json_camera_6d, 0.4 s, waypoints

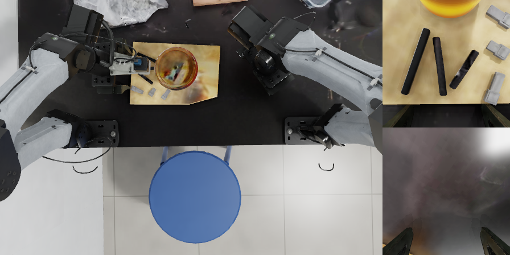R 173 -142 839, 7 3 100, 59 80 -6, 84. L -164 -143 867, 44 3 90, -6 100 0, 83. Camera 874, -5 -1 -100
{"right": {"position": [0.173, -0.142, 0.839], "rotation": [0.804, -0.593, -0.036, 0.591, 0.805, -0.062], "gripper": 0.084}, "left": {"position": [-0.164, -0.143, 0.867], "rotation": [0.894, 0.052, -0.445, -0.059, 0.998, -0.002], "gripper": 0.083}}

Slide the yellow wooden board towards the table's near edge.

{"right": {"position": [0.162, -0.151, 0.845], "rotation": [0.804, -0.593, -0.037, 0.591, 0.805, -0.049], "gripper": 0.083}, "left": {"position": [-0.142, -0.140, 0.867], "rotation": [0.868, 0.028, -0.495, -0.047, 0.999, -0.026], "gripper": 0.083}}
